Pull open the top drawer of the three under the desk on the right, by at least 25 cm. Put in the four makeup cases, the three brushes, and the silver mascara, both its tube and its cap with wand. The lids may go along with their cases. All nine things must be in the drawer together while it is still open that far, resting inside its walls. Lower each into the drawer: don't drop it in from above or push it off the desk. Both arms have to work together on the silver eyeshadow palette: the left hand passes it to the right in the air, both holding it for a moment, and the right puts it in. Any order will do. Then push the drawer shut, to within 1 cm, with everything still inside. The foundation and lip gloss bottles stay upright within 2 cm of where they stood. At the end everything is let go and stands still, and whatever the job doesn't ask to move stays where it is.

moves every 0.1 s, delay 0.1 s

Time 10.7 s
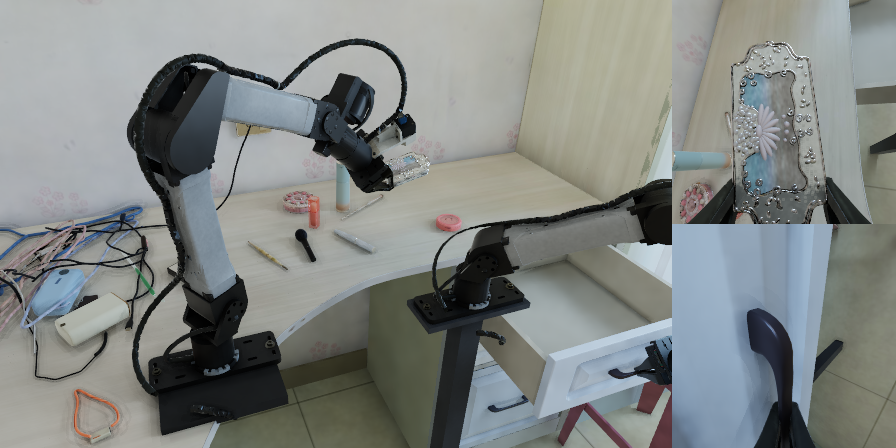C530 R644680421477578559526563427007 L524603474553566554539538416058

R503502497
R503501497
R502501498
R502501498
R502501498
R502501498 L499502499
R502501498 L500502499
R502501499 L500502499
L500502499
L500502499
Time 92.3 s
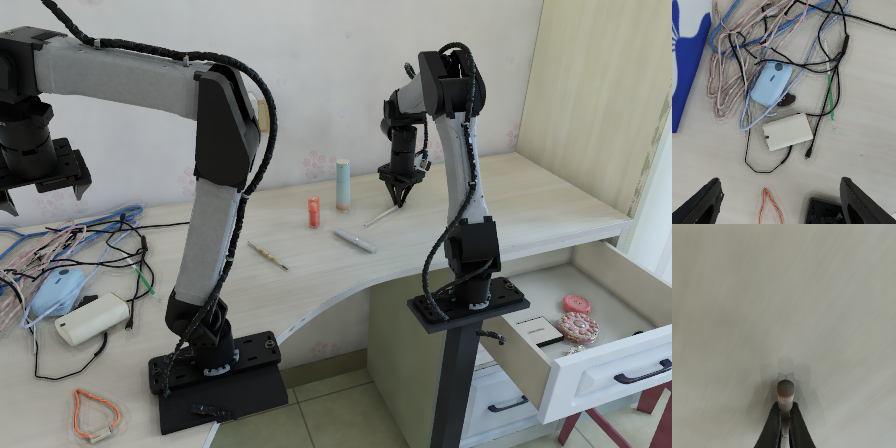C530 R542648525499600496575498433007 L394586412474587541583499555081

R562458458504496503500
R561463460506499504500
R562472459506501504500
R560487455505504504500
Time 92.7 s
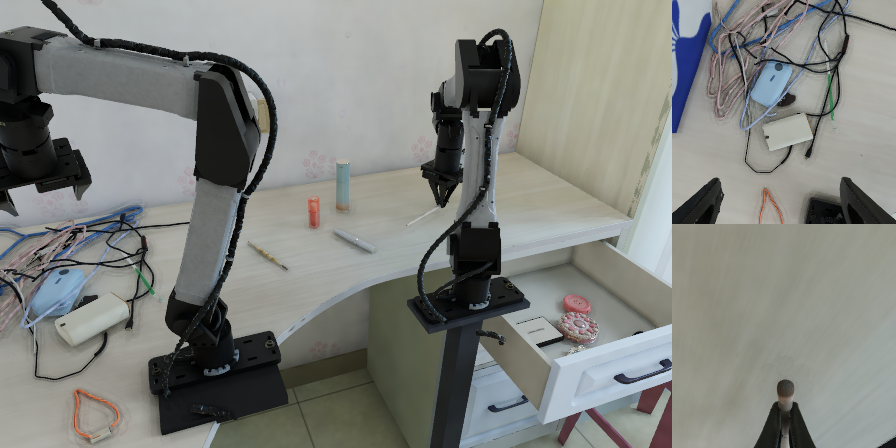C530 R565640511498600498571500430007 L394586412474587541583499555081

R558497453506505503500
R556504452507507503500
R556506455508508502500
R560507462511509500500
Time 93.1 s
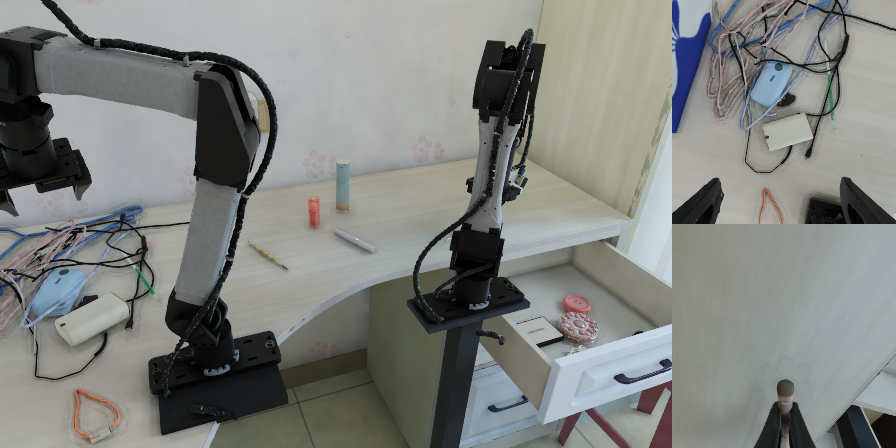C530 R587643494495600499560502420007 L394586412474587541583499555081

R563508467513509498500
R565516474514509497500
R566524481515509497500
R557541491514506499500
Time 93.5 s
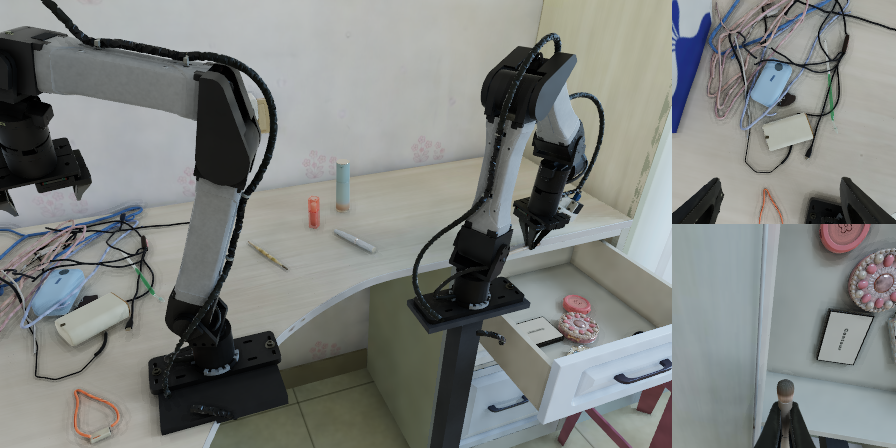C530 R609650480497600507544508410007 L394586412474587541583499555081

R549552499514504500500
R537556510514501501500
R532555517514500501500
R530544521514499499500
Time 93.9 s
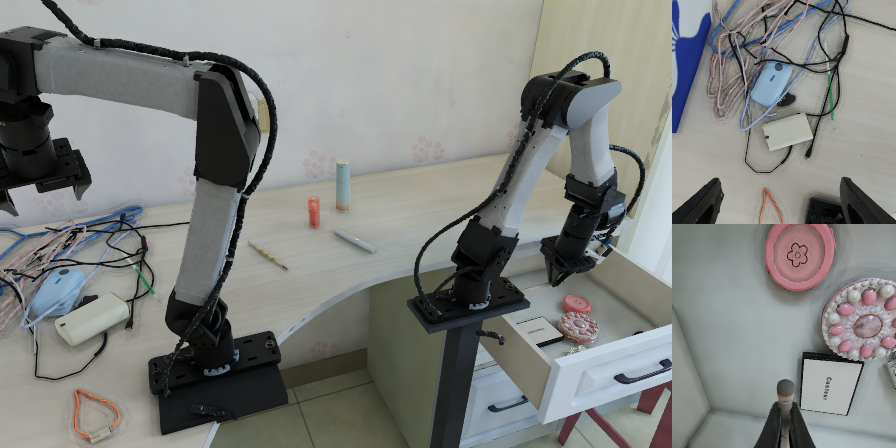C530 R620671474492599513534515407007 L394586412474587541583499556081

R533533522513499497500
R527521518511499497500
R519515515509499497500
R509510511507499499500
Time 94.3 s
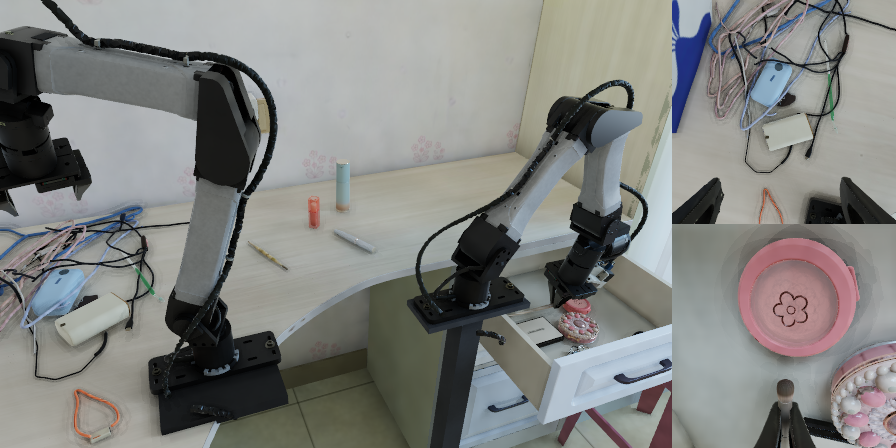C530 R626687477491598519533521408007 L394586412474587541583499556081

R503508507505499501500
R503502507504499501500
R505496507504499500500
R505495507504499500500
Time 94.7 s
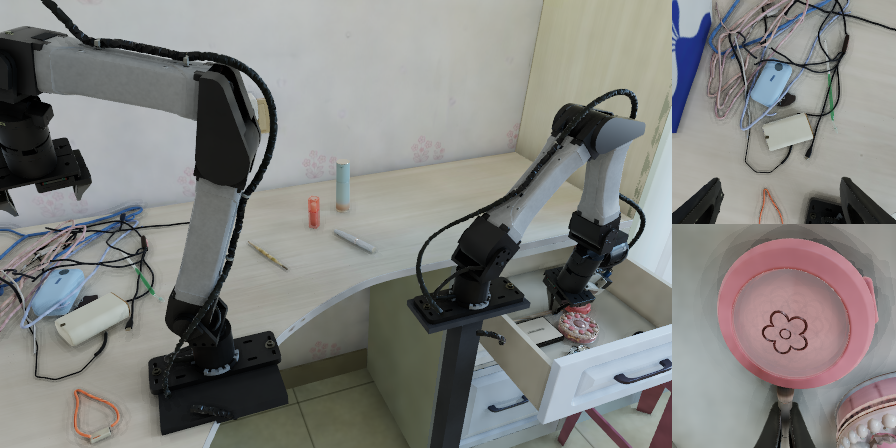C530 R626691478490597520533522408007 L394586412474587541583499556081

R505495506504499500500
R505495506504499500500
R505494507504499500500
R504495505503499500500
R502495503
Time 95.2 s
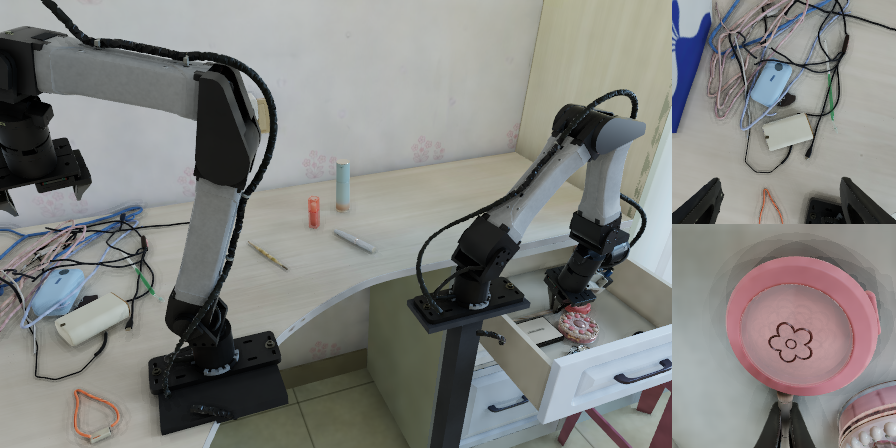C530 R627691479491597522533524409007 L394586412474587541583499556081

R500496501
R499496500
R499497500
R500497500
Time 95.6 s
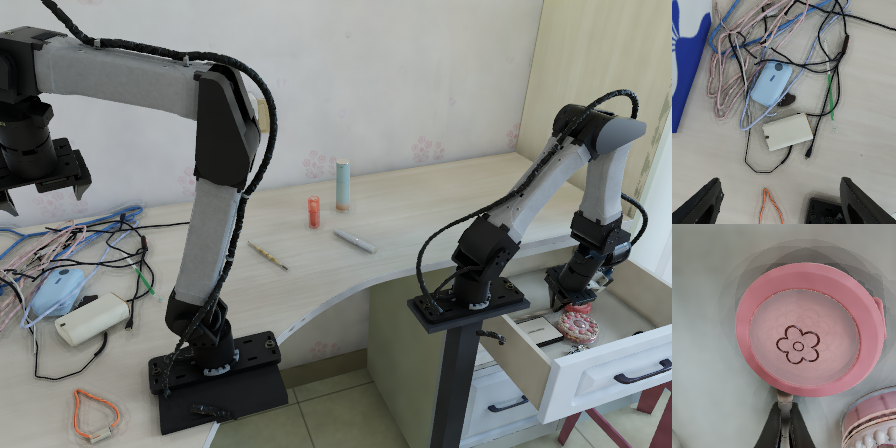C530 R628691479490597523533525409008 L394586412474587541583499556081

R501497500
R501497500
R502497501
R502497501
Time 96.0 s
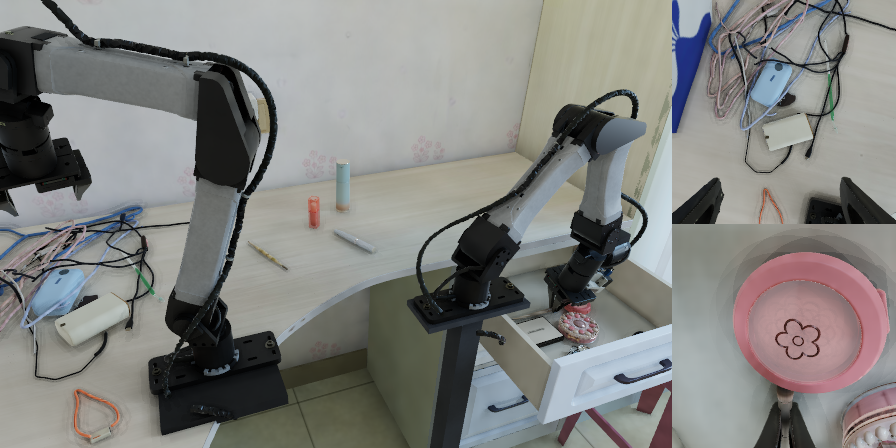C530 R627690479489597523533525409008 L394586412474587541583499556081

R503497501
R503497501
R502498501
hold
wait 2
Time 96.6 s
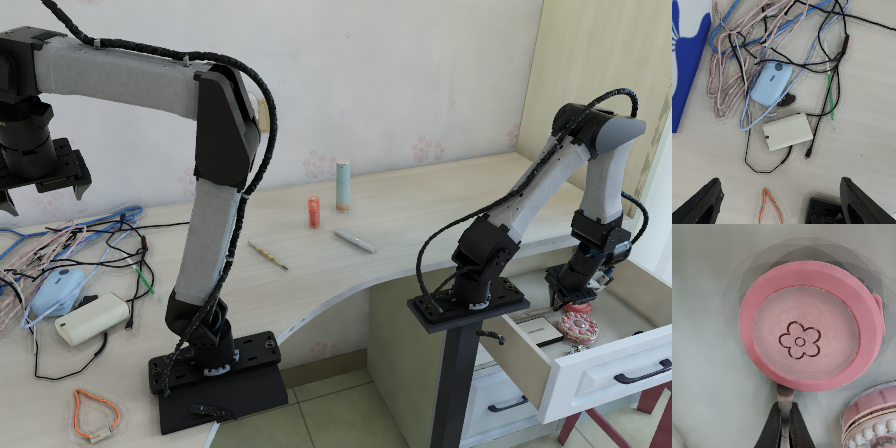C530 R627690479490597523533525409008 L394586412474587541583499556081

hold
R500500500500500500516
R500500500500500500516
R500500500500500500511
hold
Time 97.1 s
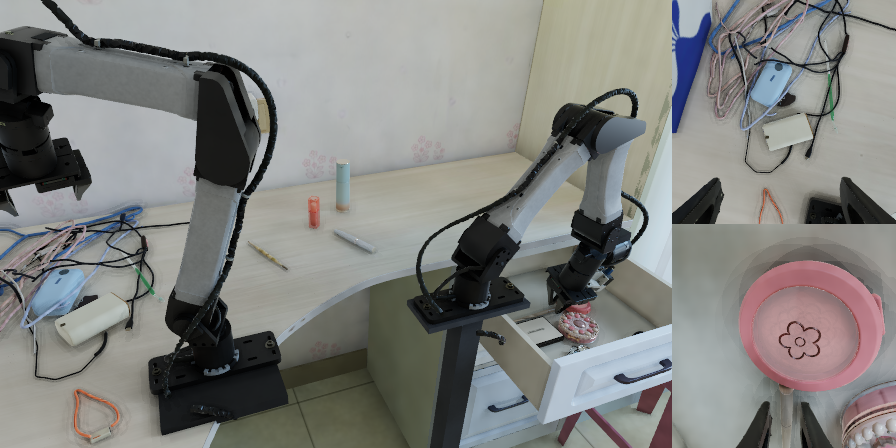C530 R627690479490597523533525409022 L394586412474587541583499556081

hold
hold
R491487495498500504500
R482475490496500508500
R480452490496500509500
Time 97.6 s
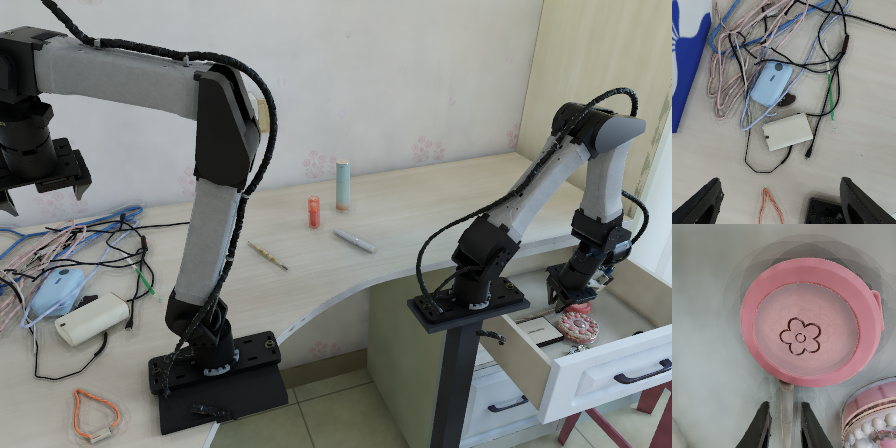C530 R627688479489597523533525409023 L394586412474587541583499556081

R479438489496500509500
R481427490496499508500
R482423490496498507500
R480424493497494504500
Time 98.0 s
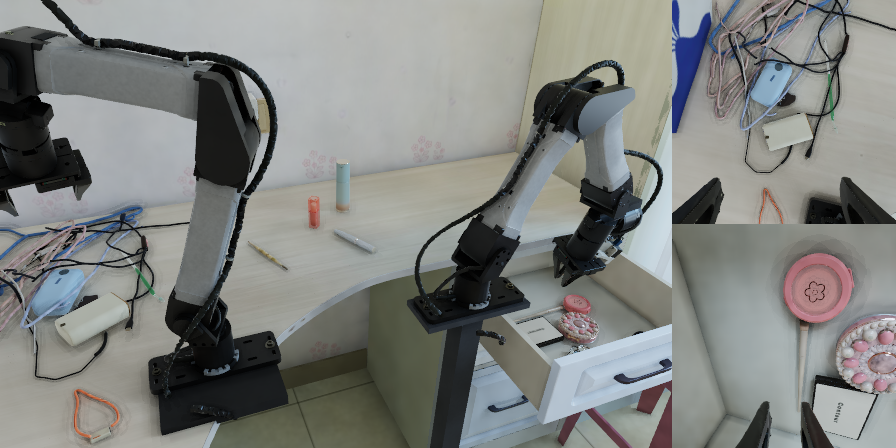C530 R626666479488597522533525409023 L394586412474587541583499556081

R477425495498490501500
R457439494498483500500
R441451494497478499500
R421472490495474501500
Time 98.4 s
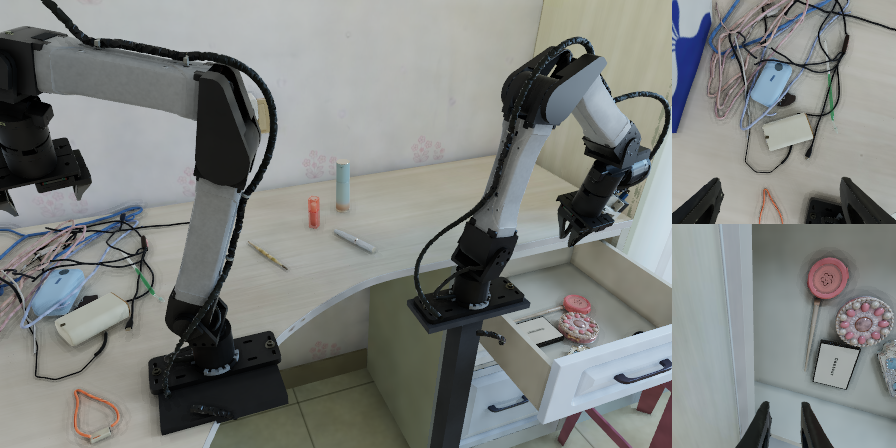C530 R622641479492597524543525413023 L394586412474587541583499556081

R410489485492473503500
R409499483491474503500
R412500483492476501500
R418498486494477499500
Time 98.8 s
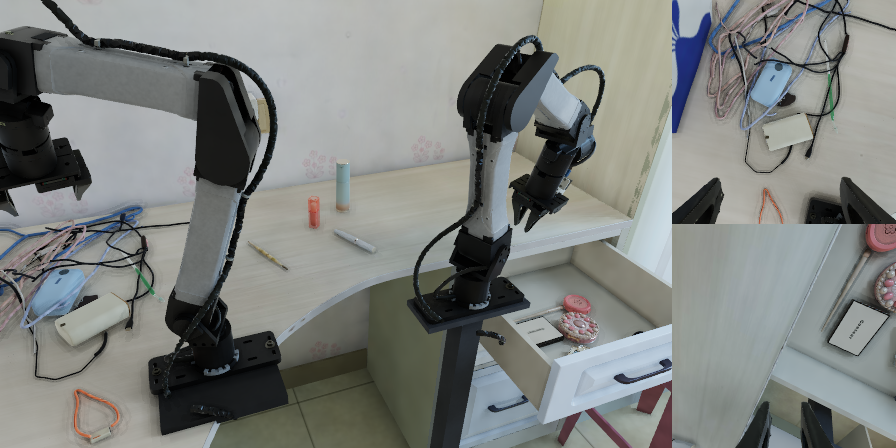C530 R594634478488598518568522430023 L394586412474587541583499556081

R421498487495479497500
R423498490496479497500
R423499491497480496500
R423498492498479496505
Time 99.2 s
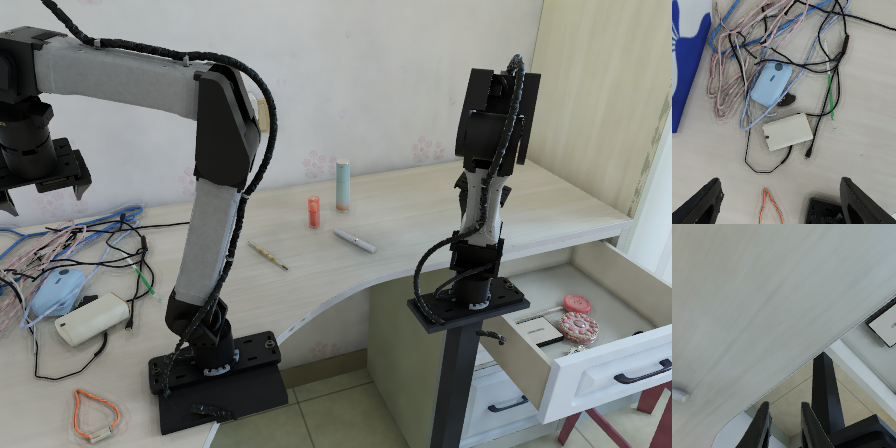C530 R566631476486598515589519458023 L394586412474587541583499556081

R423498494499478495505
R424499493499477495500
R424496497501476495500
R423493502503475495500
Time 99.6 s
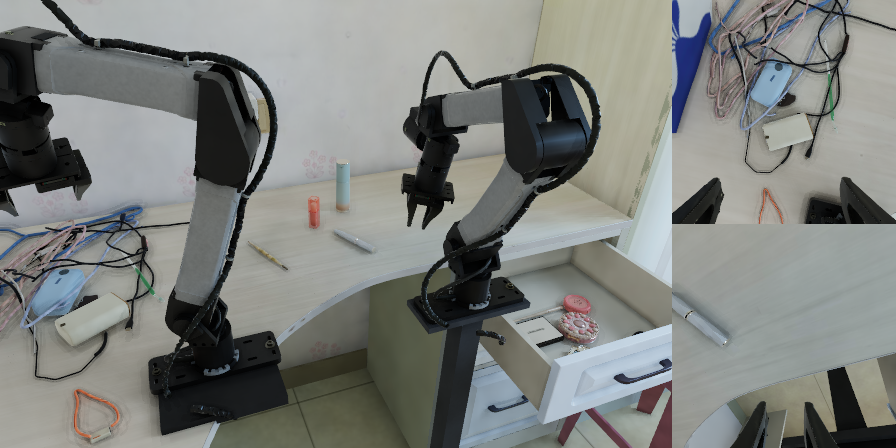C530 R538630471485599507599516495027 L394586412474587541583499556081

R422492504504474495500
R421493503505474496500
R422494502505473496500
R421495502505473496500
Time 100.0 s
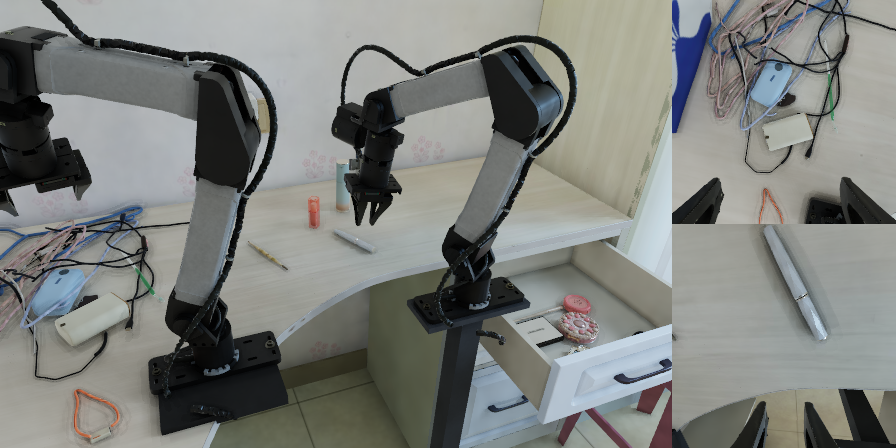C530 R511627469487599504595512530027 L394586412474587541583499556081

R419496502506472497500
R419501505506475497500
R421507506505477497500
R434515511504484497500
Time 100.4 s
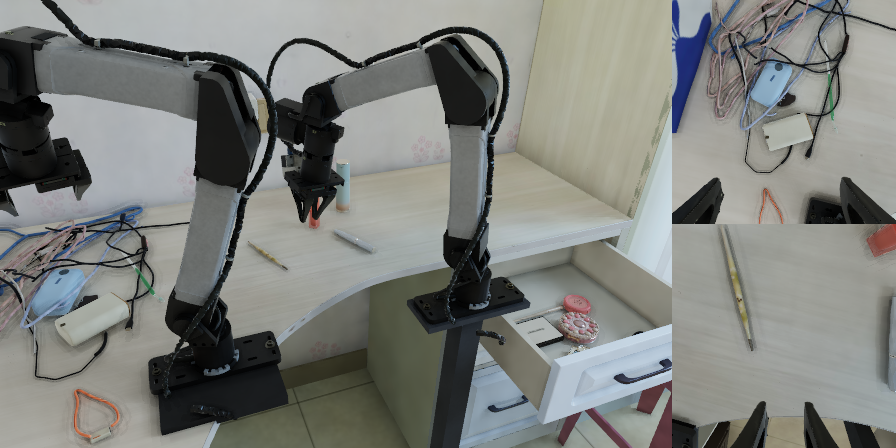C530 R483624468485599504582510556027 L394586412474587541583499556081

R445521512503489497500
R465522511502494496500
R476521510502496496500
R489516506502498496500
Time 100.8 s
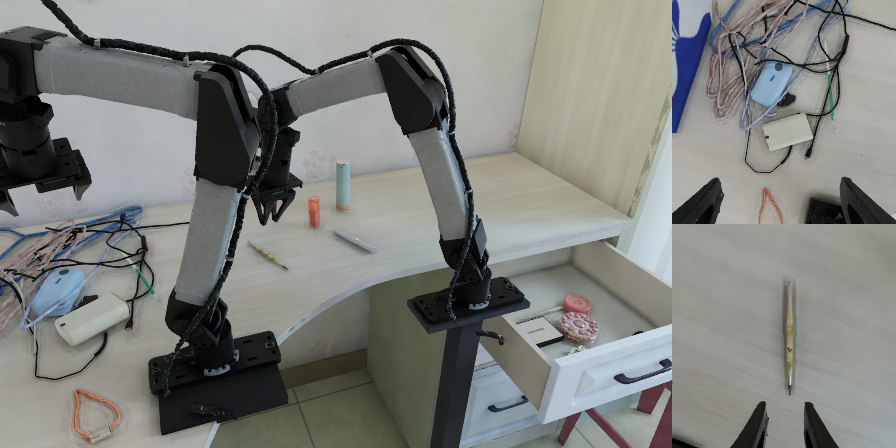C530 R465628471484599504575509565027 L394586412474587541583499556081

R495512504502498497500
R498510502501499497500
R498509502501499497500
R498509502501499497500
R498510502501499497500
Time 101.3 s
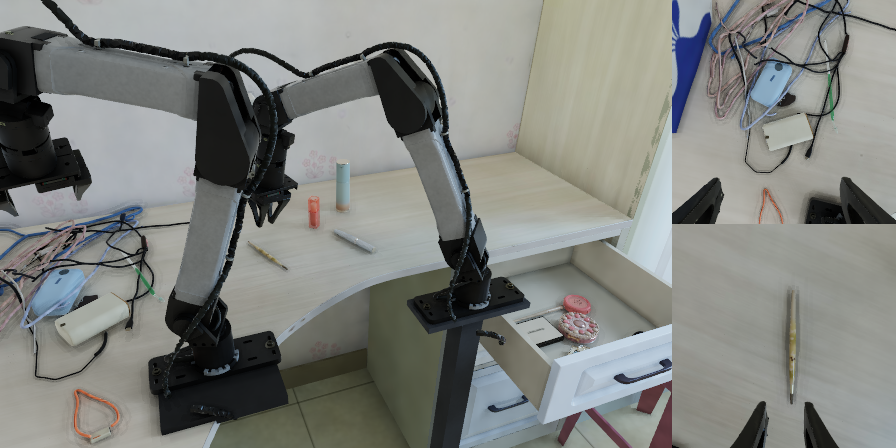C530 R463629472485599504575509566027 L394586412474587541583499556081

R499510501501499497500
R500506501
R499502501
hold
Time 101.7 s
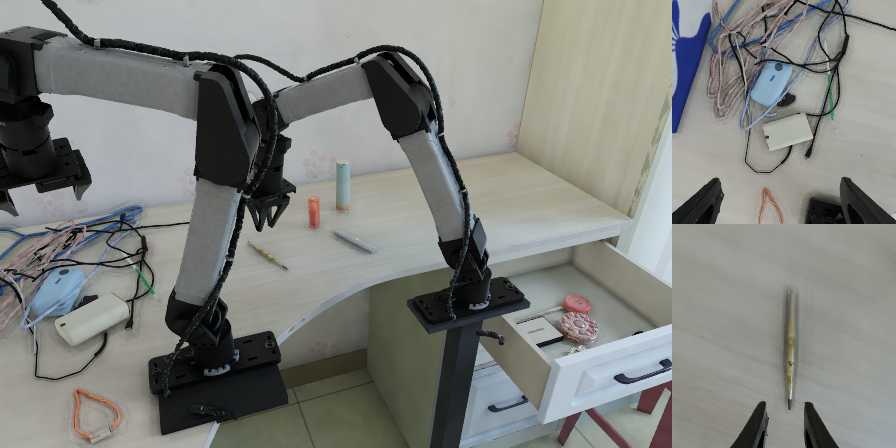C530 R463632472488599505574506567027 L394586412474587541583499556081

hold
hold
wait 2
R501512499499500498500
R502524498498500495500
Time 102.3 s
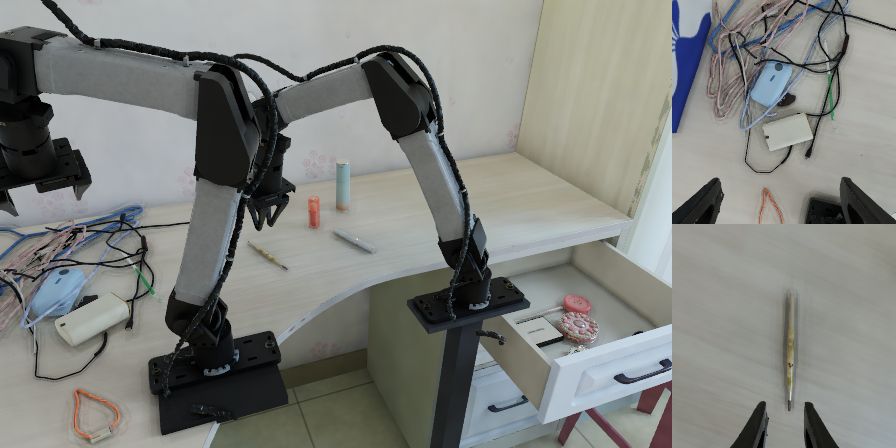C530 R463632473488599505574506567027 L394586412474587541583499556081

R503534497497500493500
R504538497496500492500
R504534498497500493500
R504529499498500495500
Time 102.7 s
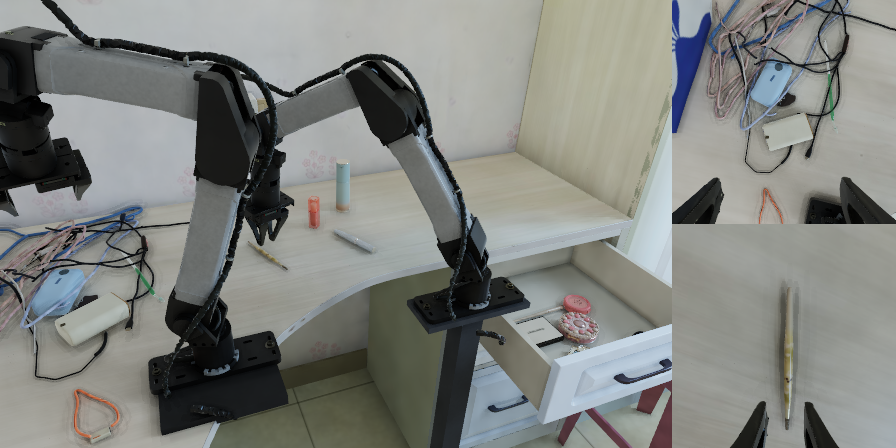C530 R464641472496600502574502567027 L394586412474587541583499556081

R503523499498500496500
R502520499498500497500
R503515499499500497500
R502509499
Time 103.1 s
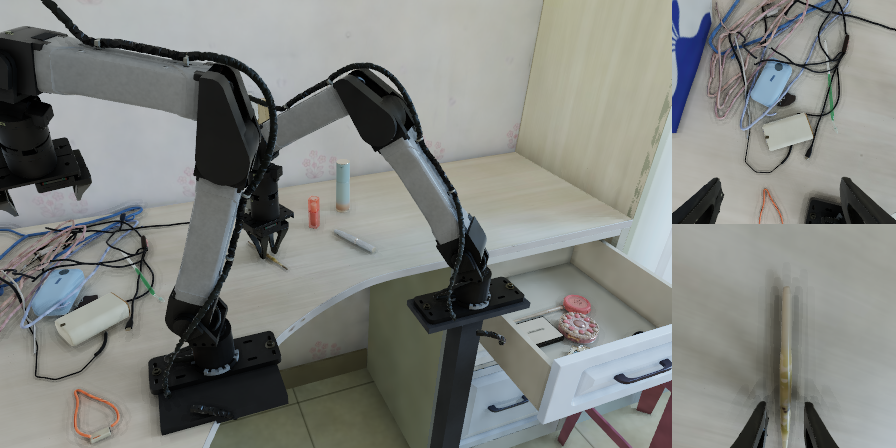C530 R464648472500600500574500567027 L394586412474587541583499556081

R502505500
R502505500
R502505500
R501505500
R501504500
R501505500
R501504500
R501504500
R501504500
R501504500
R501504500
R502504500499500499479
R502504499499500499479
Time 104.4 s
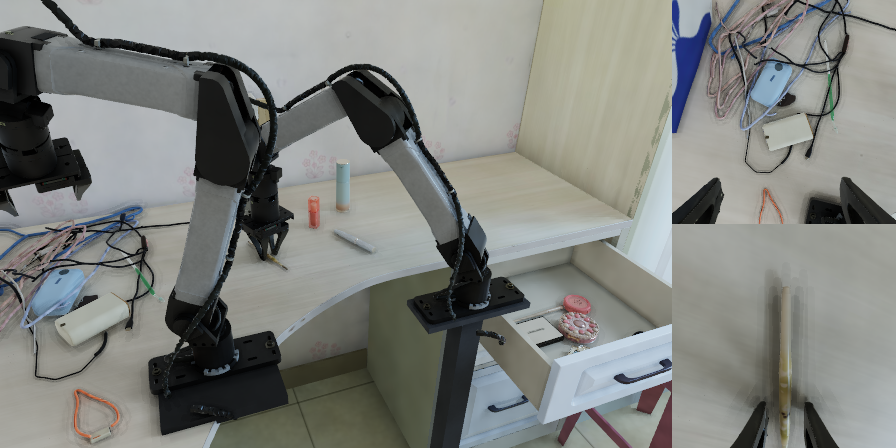C530 R464649472500600500574500567022 L394586412474587541583499556081

R504504500500501498490
R505504500
R505504500
R505504500
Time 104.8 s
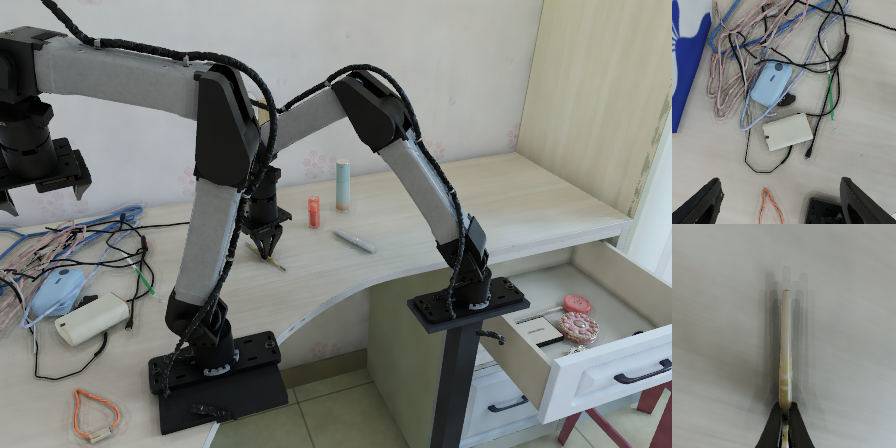C530 R463649471499600500574501568006 L394586412474587541583499556081

R511489498499501496505
R516474495498501494500
R518449495498501496500
R514425495500501500500
R504403500503502507500
R498387503505502513500
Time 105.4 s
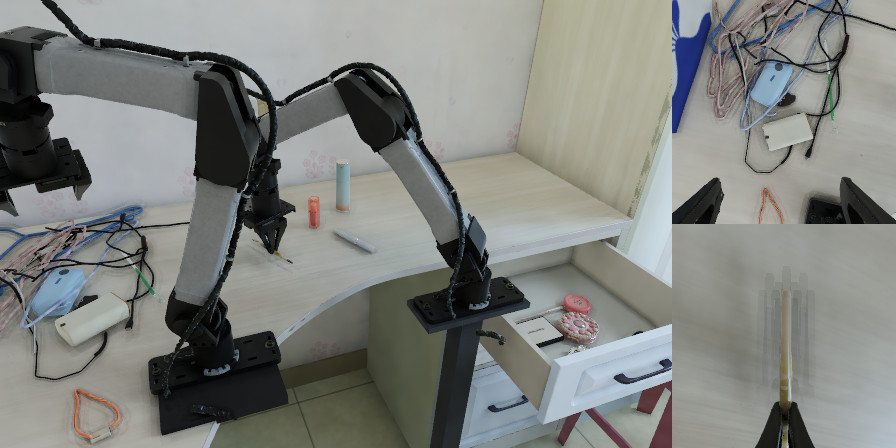C530 R467642470506600498574497568006 L394586412474587541583499556081

R509388507506506516500
R525398509506510516500
R558430509503515509500
R577455510501519504500
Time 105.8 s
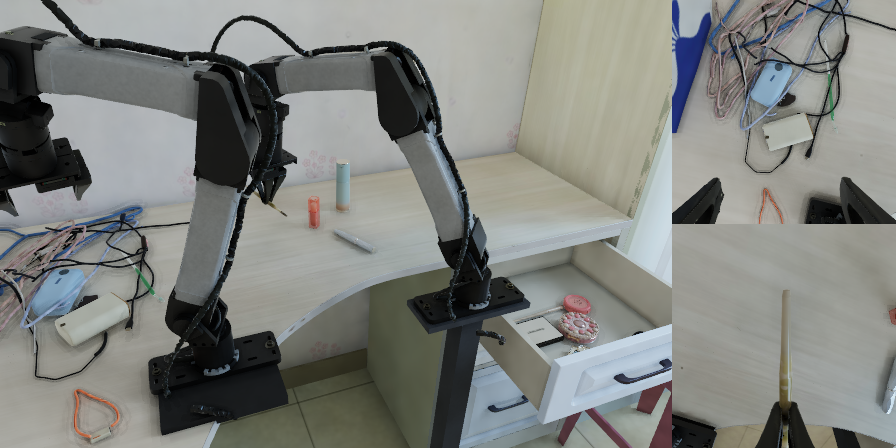C530 R467614473491600504576504565006 L394586412474587541583499556081

R591479507499520500500
R590489507499520499500
R586491507499519500500
R582490509501518502500
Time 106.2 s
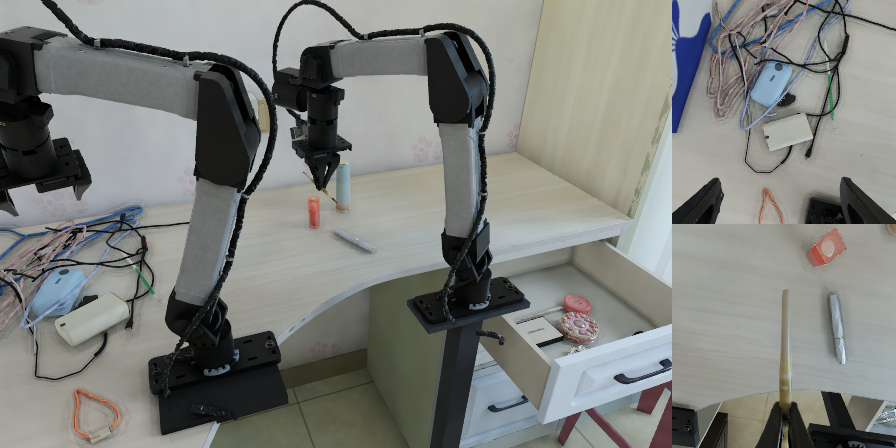C530 R496611477497600503588501547006 L394586412474587541583499556081

R581491510501517503500
R581493509501515503500
R579495509502515503500
R578496507502514502500
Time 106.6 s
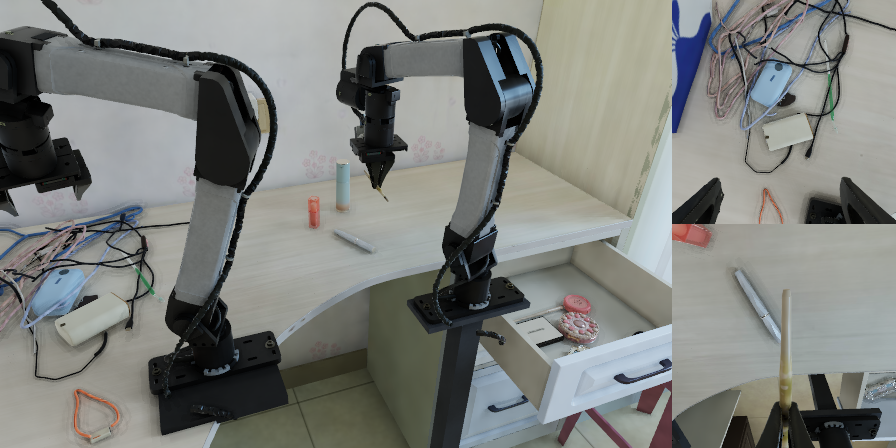C530 R524613482500600501597500524006 L394586412474587541583499556081

R577499503502514502500
R577500500502514502500
R576504490503514502500
R574507484504514501500
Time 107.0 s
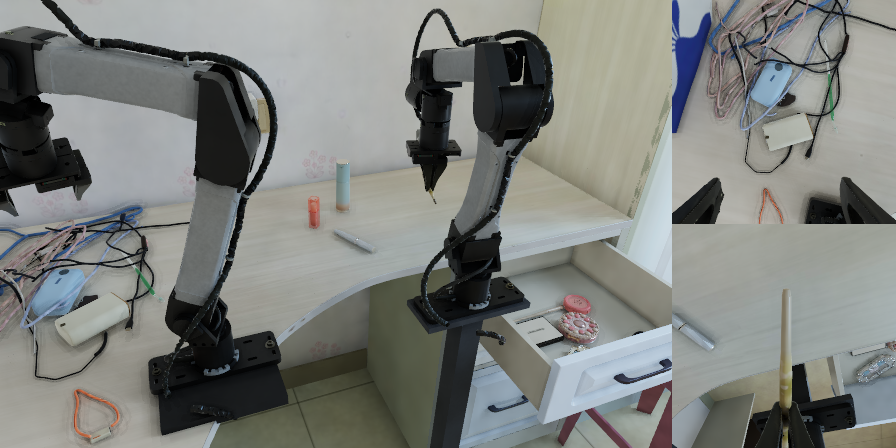C530 R552616485501600498600499500006 L394586412474587541583499556081

R569510472505512501500
R566512467506511500500
R562514459507510498500
R559515456508509497500
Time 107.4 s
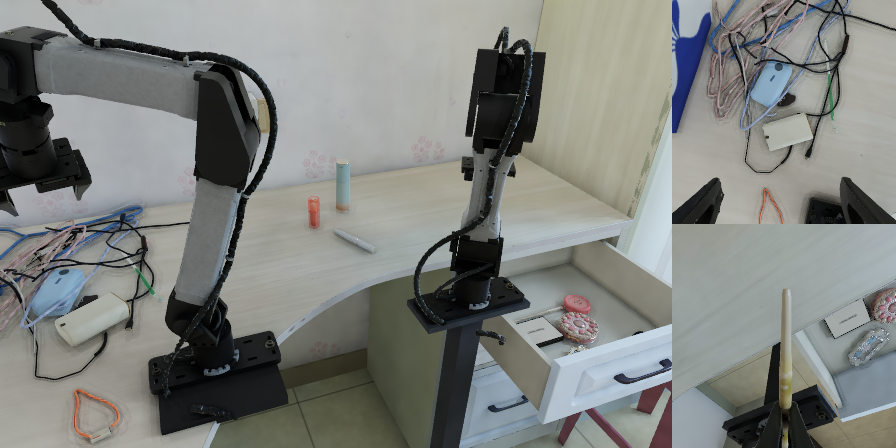C530 R577623475499600496597499476006 L394586412474587541583499556081

R559516453508510495500
R561517453508511493500
R566521453508513489500
R570524454507514487500
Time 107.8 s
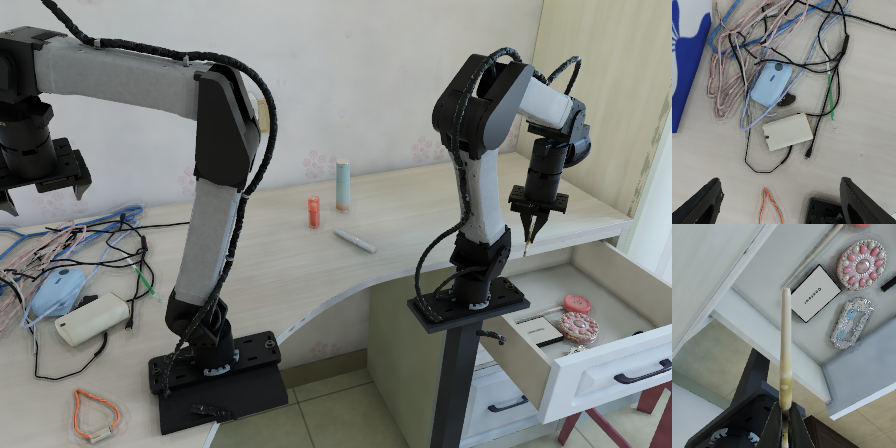C530 R597632456500600498589499453006 L394586412474587541583499556081

R565538460506512486500
R561548467505510485500
R546560481504505486500
R539565492504502486500
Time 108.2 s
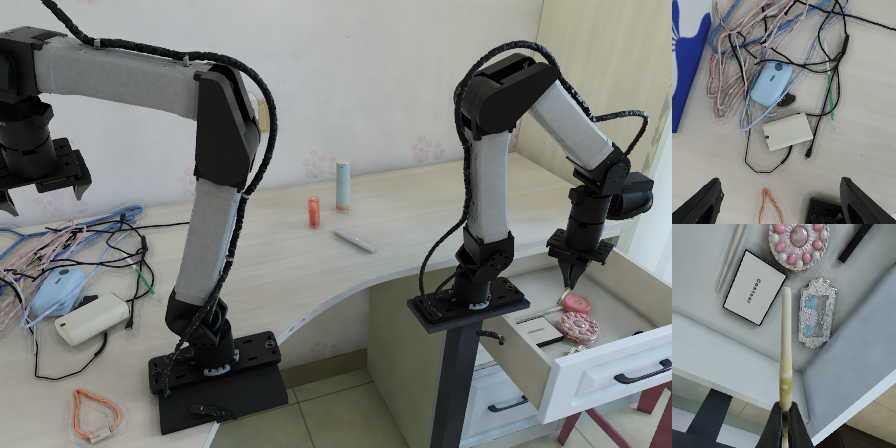C530 R612648440502600498577497436006 L394586412474587541583499556081

R525567500504499489500
R518567502503499492500
R515556504503499493500
R515547504503500493500
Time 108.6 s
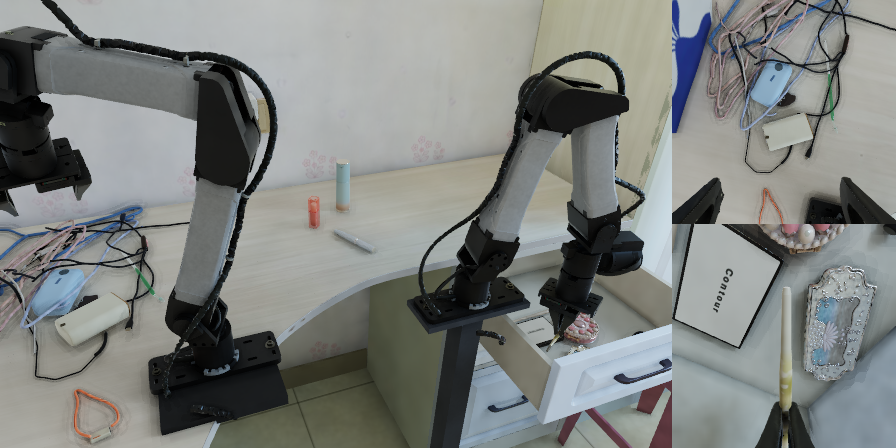C530 R609674437497600497577501436006 L394586412474587541583499556081

R518531505504500491500
R519523505504500491500
R515515505504500493500
R510513504503500496500
